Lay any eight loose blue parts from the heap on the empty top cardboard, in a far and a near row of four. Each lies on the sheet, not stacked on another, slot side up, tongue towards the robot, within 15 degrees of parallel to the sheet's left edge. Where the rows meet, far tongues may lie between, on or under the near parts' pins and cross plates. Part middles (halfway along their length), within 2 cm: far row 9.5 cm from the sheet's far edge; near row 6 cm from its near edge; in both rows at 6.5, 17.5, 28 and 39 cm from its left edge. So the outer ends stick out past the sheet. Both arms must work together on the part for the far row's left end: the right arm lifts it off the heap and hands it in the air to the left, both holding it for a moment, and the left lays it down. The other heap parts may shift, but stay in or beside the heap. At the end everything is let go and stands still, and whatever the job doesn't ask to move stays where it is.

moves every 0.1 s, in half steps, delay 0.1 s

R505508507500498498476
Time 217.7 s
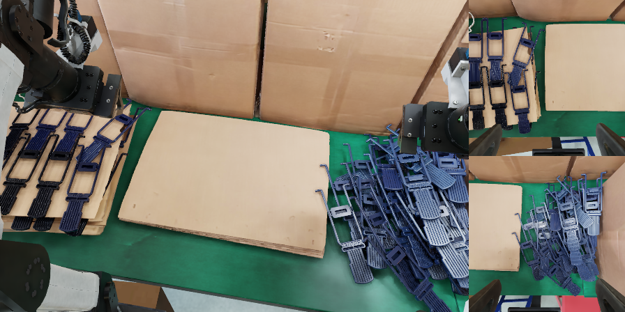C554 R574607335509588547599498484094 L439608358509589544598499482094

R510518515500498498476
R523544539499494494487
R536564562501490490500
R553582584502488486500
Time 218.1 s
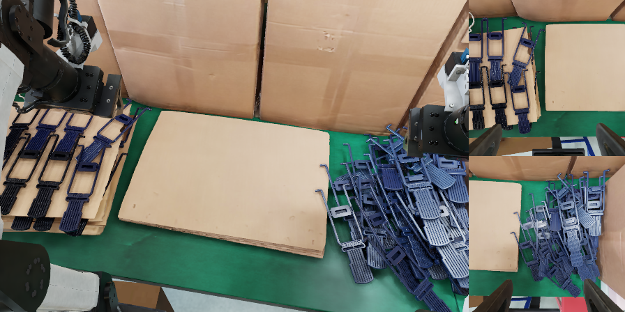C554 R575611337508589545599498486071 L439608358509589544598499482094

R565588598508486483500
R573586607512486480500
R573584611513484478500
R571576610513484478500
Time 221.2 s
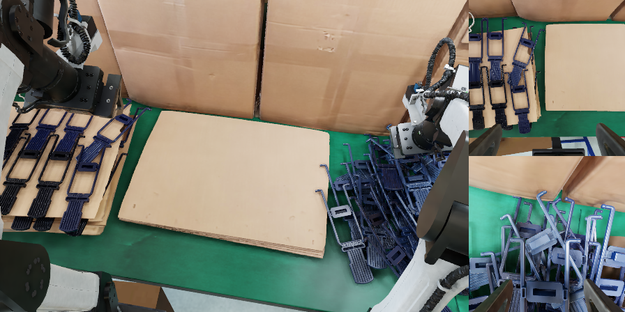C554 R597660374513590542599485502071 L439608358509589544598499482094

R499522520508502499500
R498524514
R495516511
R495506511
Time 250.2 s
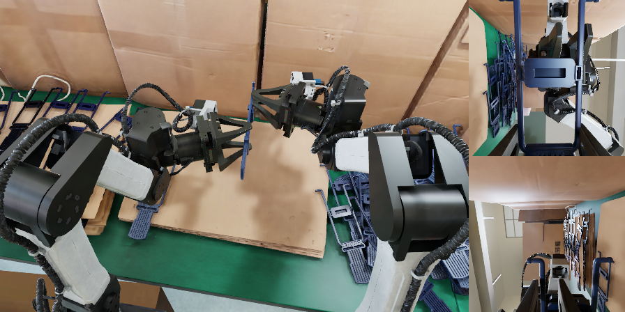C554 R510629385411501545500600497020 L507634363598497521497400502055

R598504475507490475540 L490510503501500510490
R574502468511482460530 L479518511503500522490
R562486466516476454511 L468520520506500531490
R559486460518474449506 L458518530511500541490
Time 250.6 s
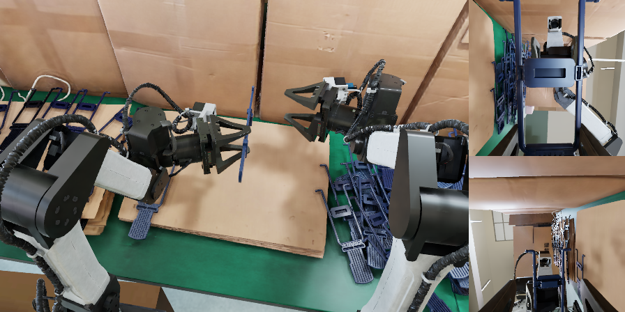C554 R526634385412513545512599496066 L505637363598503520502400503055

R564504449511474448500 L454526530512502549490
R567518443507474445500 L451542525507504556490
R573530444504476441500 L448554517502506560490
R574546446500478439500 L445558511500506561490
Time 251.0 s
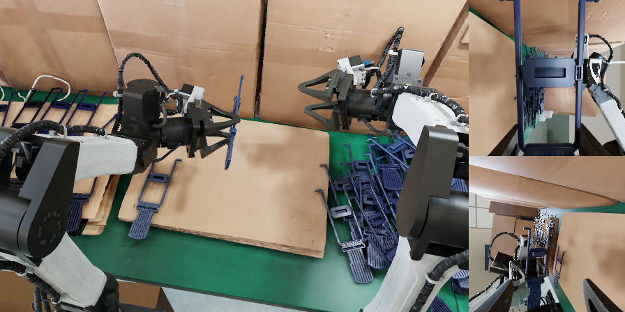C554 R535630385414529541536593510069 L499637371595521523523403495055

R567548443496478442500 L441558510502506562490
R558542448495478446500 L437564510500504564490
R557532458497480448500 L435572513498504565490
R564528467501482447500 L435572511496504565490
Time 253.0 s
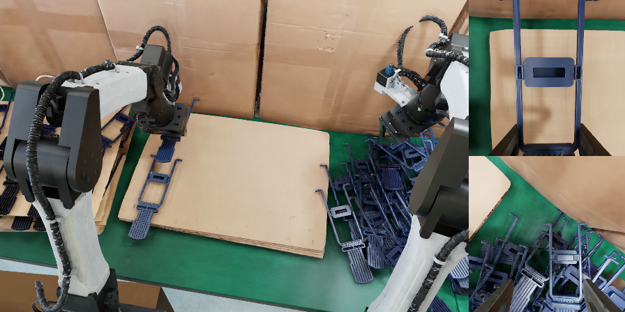C554 R588652379495595531587489548069 L462668394512594531598493482055

R543490508509498479500 L488546500497502510490
R533486506508502487500 L489534493497502510490
R525482503509502491500 L491524493497502508490
R520482501507504493500 L491520491497502508490
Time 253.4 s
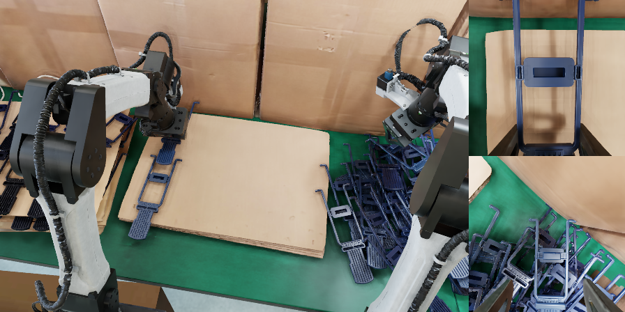C554 R592653380503594533584480551069 L461672396511594532598494482055

R516482500507504495500 L491520491495502509490
R516480500507504495500 L491520489495502509490
R512480500506504497500 L490520487495502509490
R508480499506502497500 L491518489495502509490
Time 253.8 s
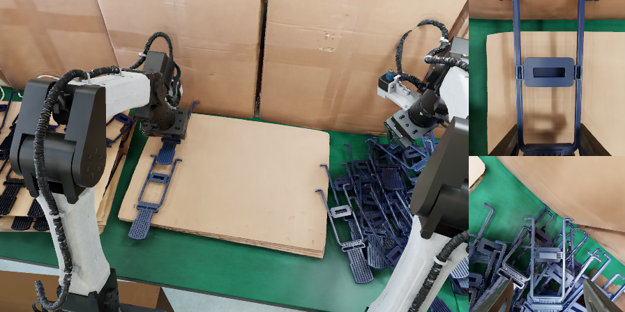C554 R594653380504594533584479550069 L461672396510594533598495482055

R504482501 L495514491495502507490
R500486502 L497506496
R500496500 L499502496
hold
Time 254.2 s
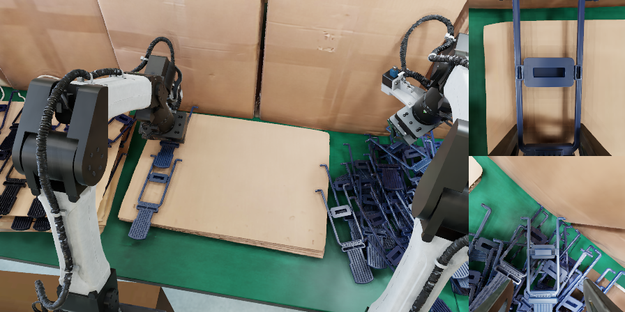C554 R594651380506593536584476549069 L460674395508595531598498481055

R500504500
R500504500
R500504500
R500504500
R498504500
R498504500
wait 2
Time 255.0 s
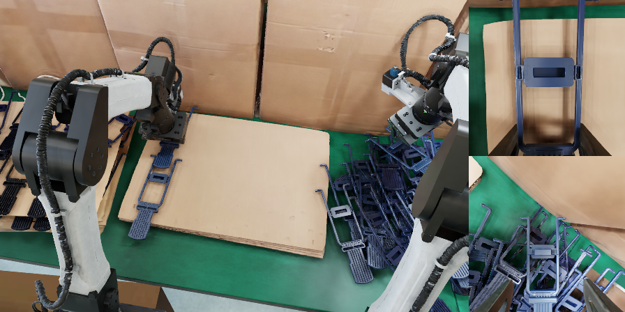C554 R594651380506593536584476549069 L460674395507595531598498481055

hold
hold
L502498500500500500523
L502498500500500500523
L500498502500500500515
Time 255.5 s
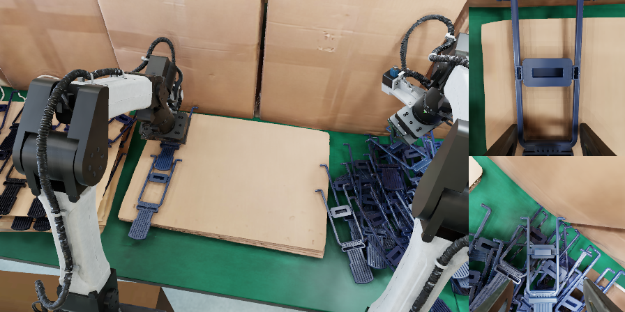C554 R594651380506593536584476549069 L460674394508595530598498481069

L494498503
L494498503
L496498503
L498484500
L498472498
L495442491
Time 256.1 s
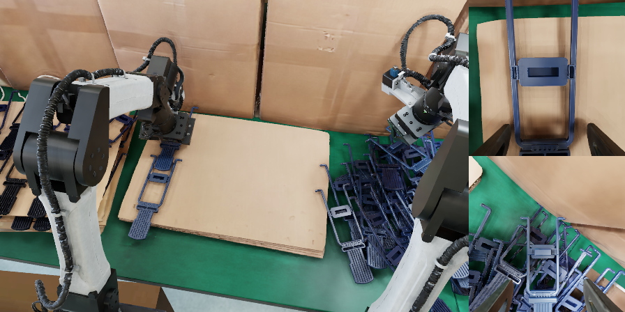C554 R594651380506593536584476549069 L461674394508595529598498480076

L494412487
L488392473504498487500
L485382462507496477500
R500516502500500502500 L478392440503494461500
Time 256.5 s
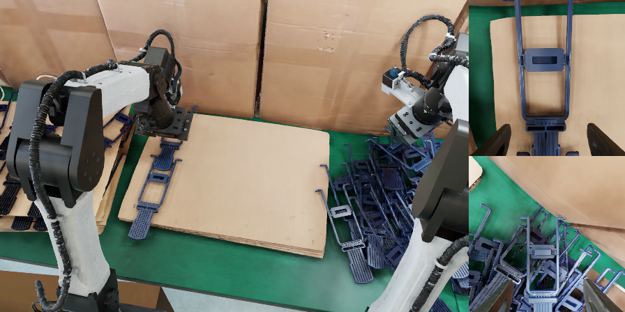C554 R594651380506593536584476549069 L459666391508596528598497481076

R501528504501500504500 L478406424497494450500
R503562508503500508500 L484424407492498442500
R506588513508498511500 L491432400490500439500
R512594513508498511500 L499438401490502439500
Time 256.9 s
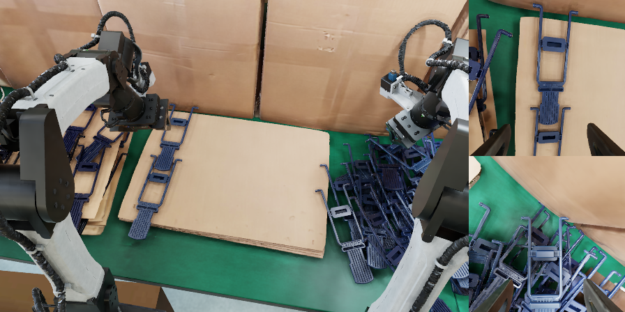C554 R594655380505593536584477549069 L452651383524592530597478489076

R518584514507500507500 L506436408492504441500
R518556518508498503500 L512444420495506446500
R514538518510498501500 L517450429496506452500
R508524515508498501500 L521462445499506462500
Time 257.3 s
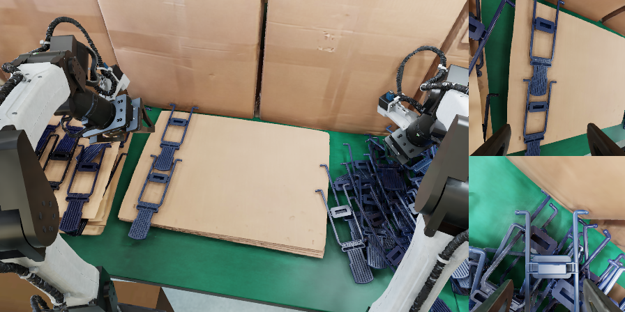C554 R596667380502593536585480548069 L448643372544585529590456493076

R503518510506498503500 L522468455500506468500
R501514508 L522476467501506476500
R501512504 L521482475502506482500
R500514502 L520484481502506486500
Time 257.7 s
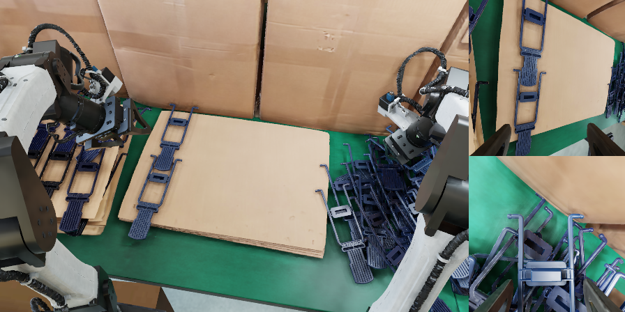C554 R597668381503592538585478548069 L448640368552581527585447494076

R498514500 L518486484504504487500
R498514500 L516486486505504489500
R498510500 L515486488505504489500
L513486490505502491500
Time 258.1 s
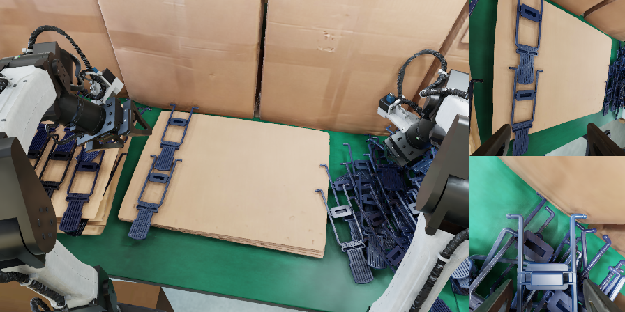C554 R597670381501592539585479548069 L449640367554580526584446493076

L507490493503502494500
L503496496
hold
hold
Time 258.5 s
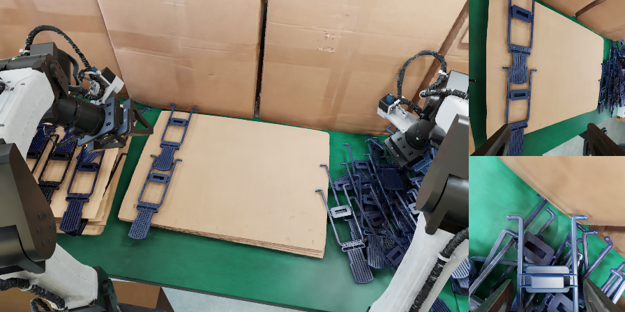C554 R597670381500592539585479548069 L450638366557577527582443491076

hold
hold
R500498498500500500476
R500498498500500500476
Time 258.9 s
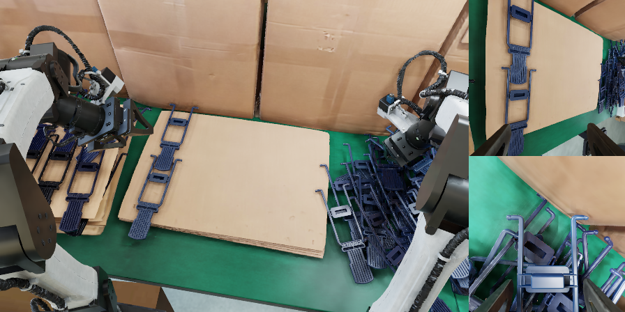C554 R597670381500592539585479548064 L450638366558577527581443490076

R500498500500500500487
R502498502500500498491
R502498502500502498491
R502498502500502498491
R502492498
R501488494
R500472488
R500456482
R500430482
R500406482
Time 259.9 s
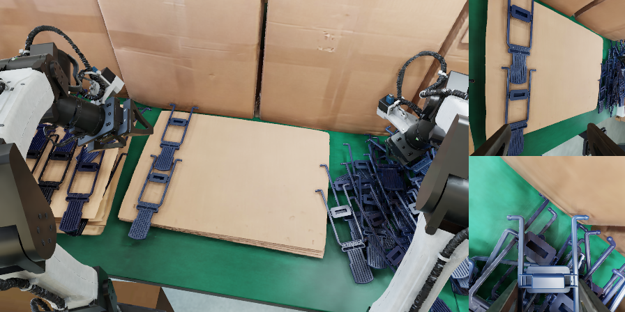C554 R597670381499592538585480549055 L450638366558577527581443490076

R497384478
R497374476
R494390471
R494412471
